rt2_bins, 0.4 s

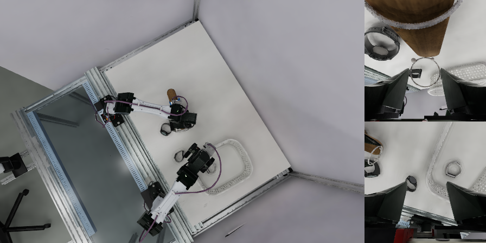R 310 -192 180, 52 19 -83, 35 -94 0, 85. L 315 -11 89, 5 -11 -99, 94 -34 8, 68. Camera 246 -106 1397, 7 10 -99, 86 -51 1

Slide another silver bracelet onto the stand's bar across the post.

0 128 128 128 128 128 128 1 128 128 128 128 128 127 94
